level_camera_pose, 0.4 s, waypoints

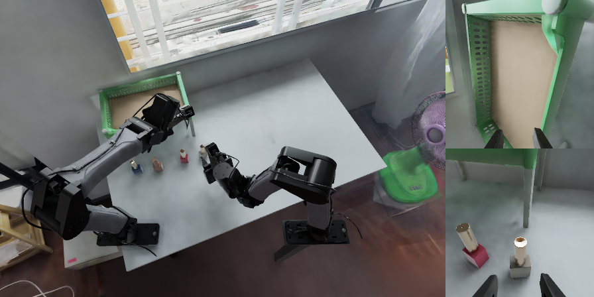R -60 862 430, -50 33 80, 85 -1 53, 41. L -222 743 523, -21 64 74, 27 77 -58, 29. Camera 937, -1 88 47, 100 1 0
R485716357450533580585499553041 L444686381479564574527577442029

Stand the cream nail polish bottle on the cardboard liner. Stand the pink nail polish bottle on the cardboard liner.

R485716357450533580584499554042 L443680368479570569562564454030
